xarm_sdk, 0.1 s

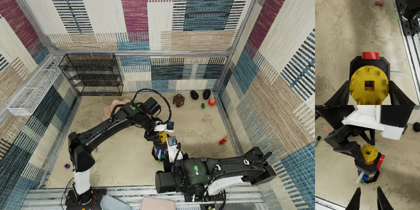R 121 -125 260, 80 22 -56, 26 -97 -2, 25. L 231 -90 210, -9 -51 -85, -98 21 -2, 57. Camera -132 -73 893, 64 -1 -77, -3 -100 -1
right.set_servo_cartesian([121.1, -125.4, 259.6, -177.9, -55.7, 13.1])
right.set_gripper_position(231)
left.set_servo_cartesian([230.8, -89.8, 209.9, -178.4, -31.5, -102.9])
left.set_gripper_position(525)

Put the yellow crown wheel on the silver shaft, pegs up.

right.set_servo_cartesian([120.9, -125.5, 259.3, -177.9, -55.6, 13.1])
right.set_gripper_position(236)
left.set_servo_cartesian([229.9, -90.7, 203.6, -178.9, -31.5, -103.0])
left.set_gripper_position(422)
